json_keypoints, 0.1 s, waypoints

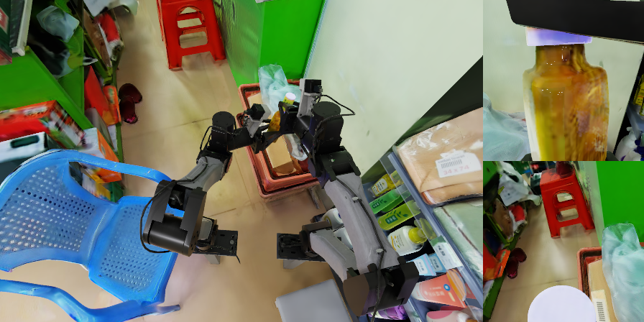R 322 -52 309, 88 39 -26, 32 -91 -27, 27. L 302 -34 223, 42 -91 -9, -90 -42 7, 42. Camera -162 46 881, 47 2 -88, 6 -100 1
{"right": {"points": [216.5, -99.1, 340.5, 314.9, -31.1, 315.0, 330.0, -73.8, 302.5]}, "left": {"points": [252.4, 74.4, 233.5, 274.2, -47.4, 225.1, 330.2, -21.2, 220.5]}}

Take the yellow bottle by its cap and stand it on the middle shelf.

{"right": {"points": [215.4, -99.9, 342.8, 319.3, -44.4, 317.6, 325.7, -62.6, 312.3]}, "left": {"points": [251.8, 74.4, 240.2, 293.0, -38.5, 232.6, 311.1, -30.1, 231.9]}}
